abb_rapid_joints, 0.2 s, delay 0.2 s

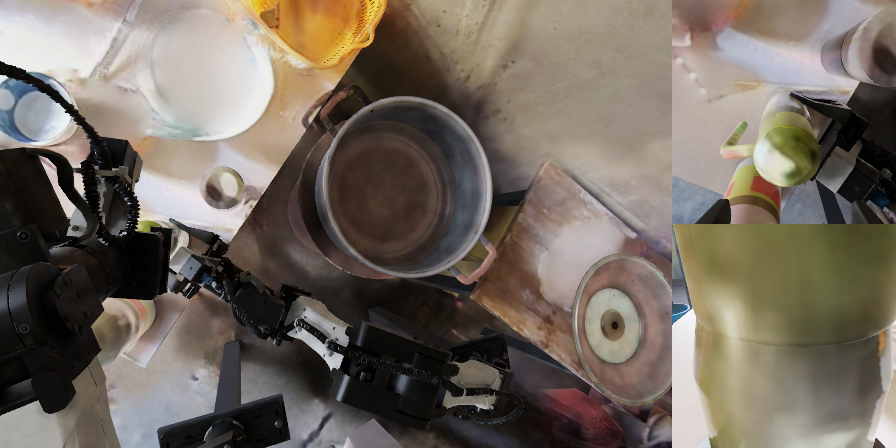R joints 59 147 73 72 14 0, 346 265 53, 71 71 -2, 71 -71 1, 61. L joints 10 100 105 -85 7 25, 346 267 232, 18 -9 -98, -29 -96 4, 63. Camera 331 145 714, -1 -24 -97, -18 -96 24
T_ROB_R: MoveAbsJ [58.9,146.5,72.5,72.4,13.6,0.1], vmax, fine, tool0;
T_ROB_R: g_MoveTo 61.1;
T_ROB_L: MoveAbsJ [9.7,100.3,104.6,-84.8,7.3,25.4], vmax, fine, tool0;
T_ROB_L: g_MoveTo 63.3;

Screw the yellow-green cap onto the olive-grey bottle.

T_ROB_R: MoveAbsJ [58.9,146.5,72.6,72.3,13.7,0.1], vmax, fine, tool0;
T_ROB_R: g_MoveTo 93.8;
T_ROB_L: MoveAbsJ [9.7,100.8,106.8,-86.6,7.4,26.0], vmax, fine, tool0;
T_ROB_L: g_MoveTo 93.6;
